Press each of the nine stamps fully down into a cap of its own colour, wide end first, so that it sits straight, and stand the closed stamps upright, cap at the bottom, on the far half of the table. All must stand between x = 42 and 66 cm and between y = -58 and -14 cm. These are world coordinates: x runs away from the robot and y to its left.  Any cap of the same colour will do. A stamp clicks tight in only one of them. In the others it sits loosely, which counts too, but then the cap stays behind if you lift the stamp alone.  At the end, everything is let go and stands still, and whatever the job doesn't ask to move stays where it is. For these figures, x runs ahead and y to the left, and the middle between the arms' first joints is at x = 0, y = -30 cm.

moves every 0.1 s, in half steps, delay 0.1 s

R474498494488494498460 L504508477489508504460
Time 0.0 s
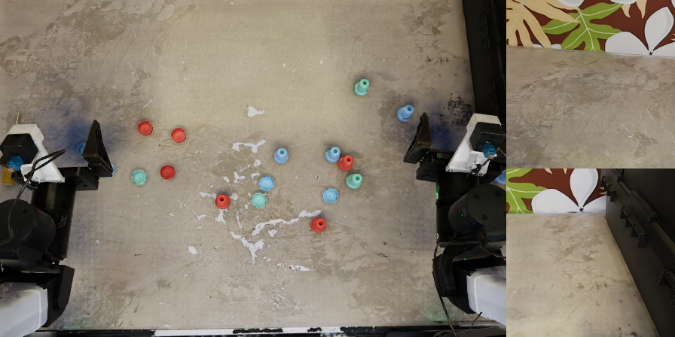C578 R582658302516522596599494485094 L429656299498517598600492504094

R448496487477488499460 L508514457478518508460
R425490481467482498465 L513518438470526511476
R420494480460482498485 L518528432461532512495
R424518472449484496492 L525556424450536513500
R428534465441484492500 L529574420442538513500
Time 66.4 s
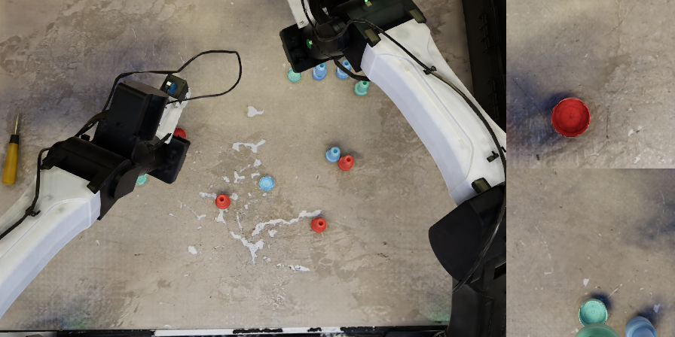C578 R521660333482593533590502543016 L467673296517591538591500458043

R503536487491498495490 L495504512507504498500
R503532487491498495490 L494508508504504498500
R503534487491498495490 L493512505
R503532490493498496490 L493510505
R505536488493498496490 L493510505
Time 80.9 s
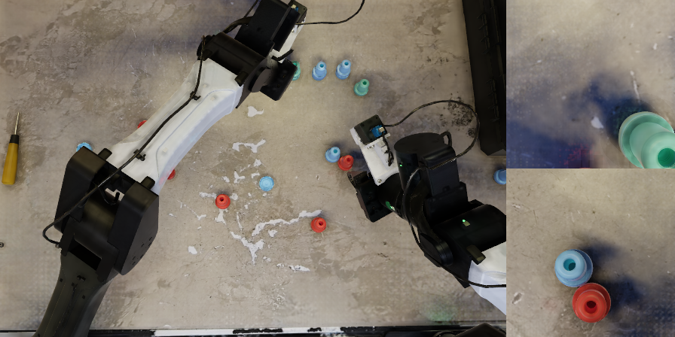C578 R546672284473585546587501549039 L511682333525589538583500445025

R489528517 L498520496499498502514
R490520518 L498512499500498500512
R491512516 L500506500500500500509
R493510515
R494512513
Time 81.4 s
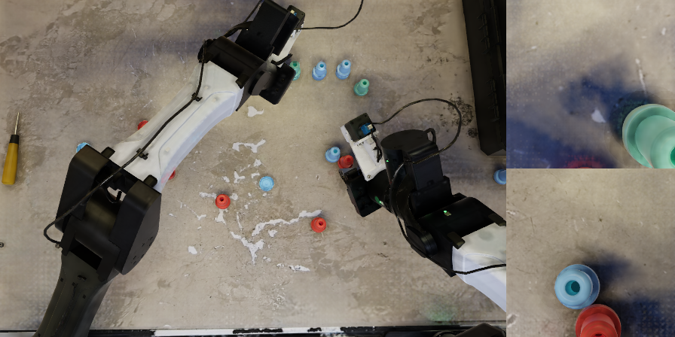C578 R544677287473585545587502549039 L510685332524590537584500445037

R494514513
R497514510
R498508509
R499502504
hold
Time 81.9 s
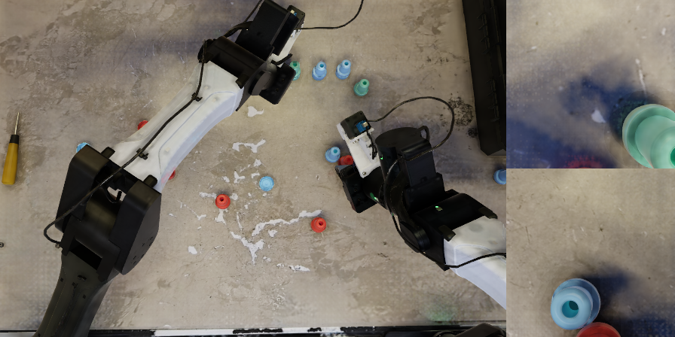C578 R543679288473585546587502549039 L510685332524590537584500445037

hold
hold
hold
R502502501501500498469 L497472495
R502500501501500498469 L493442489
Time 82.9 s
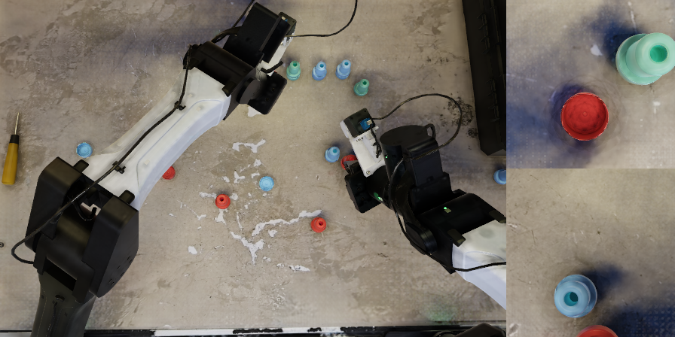C578 R543672289473584547587501549016 L504677323523591534584500445043

R504440501493498496490 L457448474514496493500
R492470509490498494490 L454458480514496493500
R475486526488498492490 L453458476516496490500
R459484552488498492490 L437456457515496492500
R468486541491500495490 L457444479518498491500
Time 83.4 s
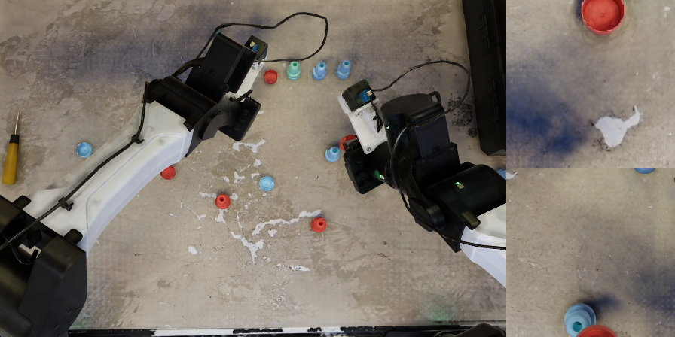C578 R539662295474586544587501549016 L493676312522591535585499447043

R469490539493500496490 L463440485522498490500
R468492541491502495490 L460448476519498490500
R454494558491500495490 L441460455515498492500
R467494543493500496490 L457458474515498492500
R469496539491502495490 L457456477518498491500
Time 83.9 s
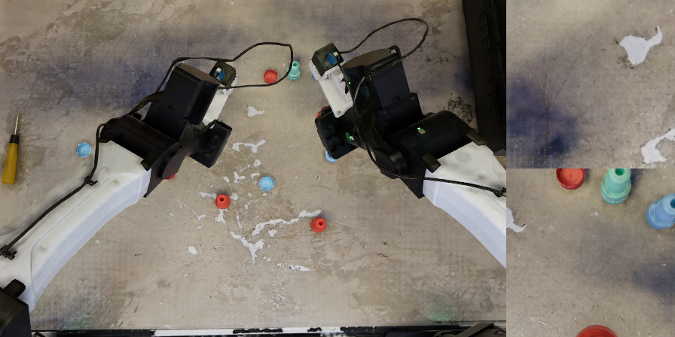C578 R530661306475588541587502550016 L483674302523589539586500449043

R468494541490502494490 L456460471518500491500
R454494558491502495490 L442466454515500492500
R469498537491500495490 L459462471514500493500
R474498531491500495490 L462462473515500492500
R473490535491500495490 L460466466515502492500
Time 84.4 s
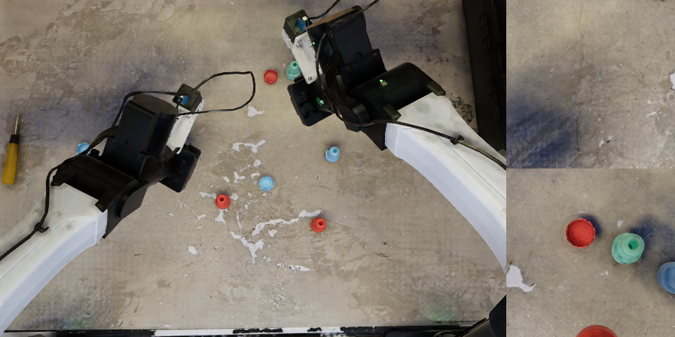C578 R522661316476589539587502550016 L473673294523587543587501451043

R462484551493500496490 L443474447512500492500
R472490534493500496490 L459472465511500493500
R481498523491502495490 L463470469512502492500
R483502520490502494490 L460476461512502492500
R478498529492500494490 L449482449511502493500
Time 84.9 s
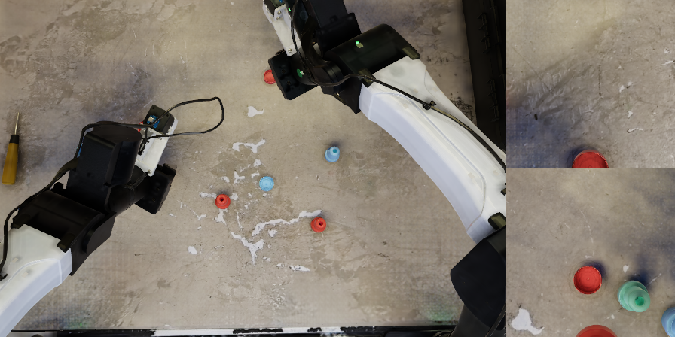C578 R515658326476590538587502550016 L463672286524585547588501453043

R478504529494500495490 L449480449511502493500
R482510521493500496490 L453482453510504495500
R491512511493500496490 L467490462505504497500
R499528502491500495490 L475502471503506497500
R505540494490500494490 L480508480501506496500
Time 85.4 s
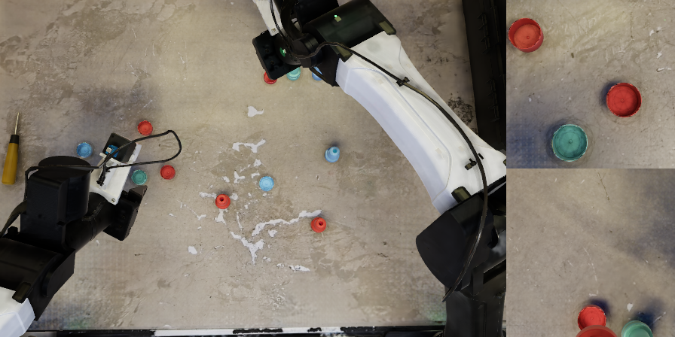C578 R510659332477590537587502550016 L452670278524582552590501456043

R505542494491500495490 L480510483503504497500
R505544494491500495490 L490502497507506495500
R505544491491500495490 L501494508510506495500
R504540495493500496490 L504490514510506495500
R504538495493500496490 L504494514507504495500
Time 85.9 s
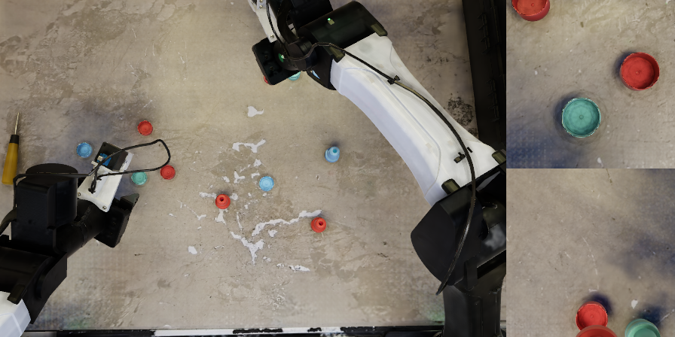C578 R510664331479592534587502550016 L449674276525583550589501455043

R503534497495500496490 L504498511507504495500
R503526497 L502498513507504495500
R503520497 L502500513507504495500
R501514498 L502500513505504497500
R501514498 L502496510505504497500
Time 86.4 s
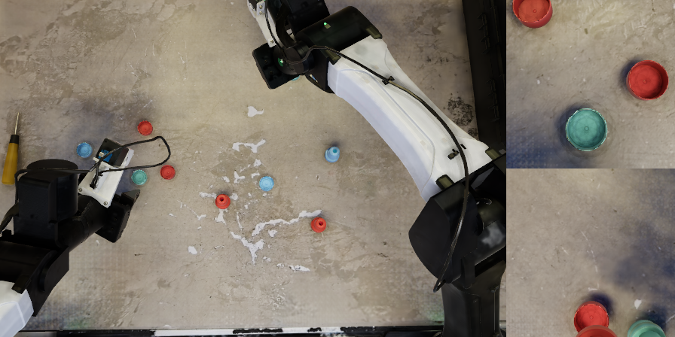C578 R510667331479592533587502550016 L449676278525583550589500455043

R503514497 L505492507507504495500
R503514497 L503488505507502495500
R503514497 L505488504507502495500
R503514497 L504490501505502497500
R503514497 L504490501505502497500
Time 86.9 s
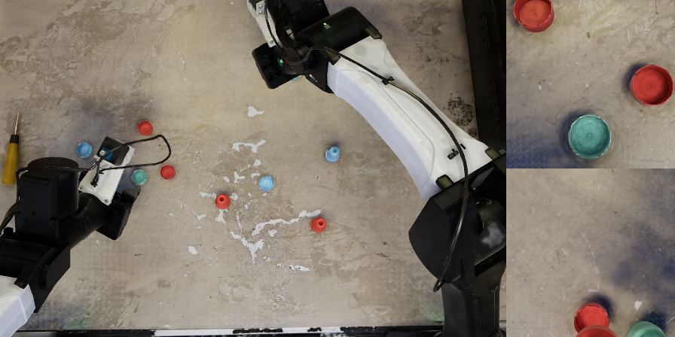C578 R510667331479592533587502550016 L449677278525582551589501454043

R503514497 L503490500
R503514497 L503490500
R503514497 L503490500
R503514497 L504488501504502495500
R503510497 L503488503505502497500
R503506497 L503488503505502497500
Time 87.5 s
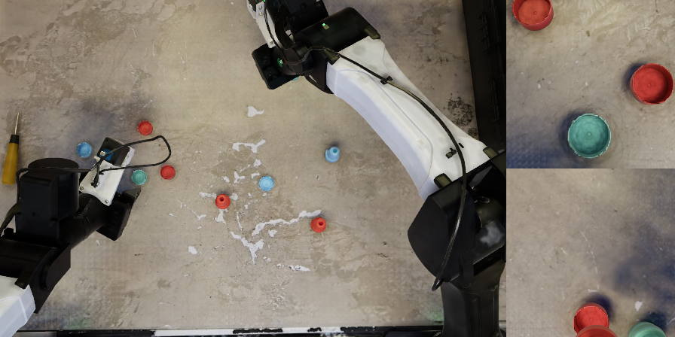C578 R510668331480592532587501550016 L449677278525582551589501454043

R503506497 L503488503505502497500
R503506497 L503488503504502495500
R503506497 L504488501504502495500
R501504498 L503488503
R501504498 L503488503
R501504498 L503488503
R501504498 L502488501
L503488503
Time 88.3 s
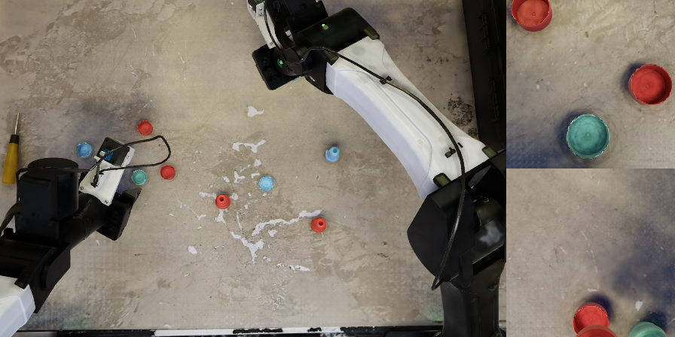C578 R511669331480593532587501550016 L449677278526582551589500454043

L502488501
L502488501
L502490501
L502490501
L502490501
L502490501
L502490501
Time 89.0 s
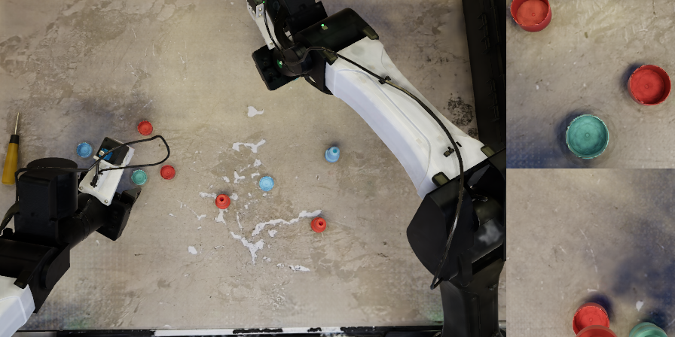C578 R511669331480593532587501550016 L449677278527582551589499454043

L502492501
L502494501
hold
hold
hold
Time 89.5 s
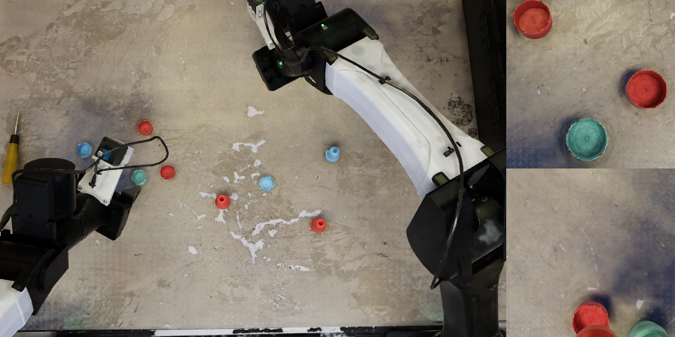C578 R511669331480593531587501550016 L449676279527581552589500454043

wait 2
R493506505 L504516511
R488514508503500503490 L508532525
R489522507 L511544530
R492524506502500501490 L514544530
R496526502 L512530529
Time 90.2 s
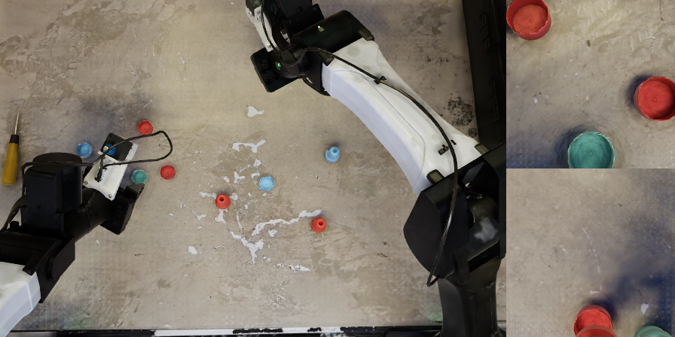C578 R510672331481593531586501550016 L449680281527582550589499454043

R500530497499500502490 L512522526
R502530494497500500490 L509514518
R502530494 L505508512
R500526500 L502504507
R500528500 L502506504
